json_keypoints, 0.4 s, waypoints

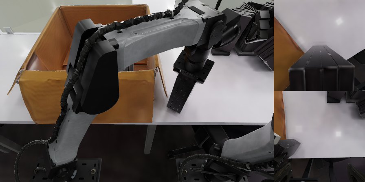R 272 -339 312, 46 -2 -89, -1 -100 2, 93. L 273 -173 162, 28 -18 -94, -56 -83 -1, 58. Camera -91 9 555, 61 0 -79, 0 -100 0
{"right": {"points": [216.9, -336.5, 418.9, 272.6, -282.4, 311.3, 272.0, -395.6, 313.6]}, "left": {"points": [238.8, -151.7, 275.1, 250.7, -205.4, 161.4, 294.4, -140.3, 162.4]}}

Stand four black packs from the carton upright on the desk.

{"right": {"points": [217.0, -336.5, 418.9, 272.7, -282.4, 311.3, 271.9, -395.6, 313.6]}, "left": {"points": [238.6, -151.8, 267.7, 262.8, -190.0, 155.0, 283.9, -158.5, 155.2]}}
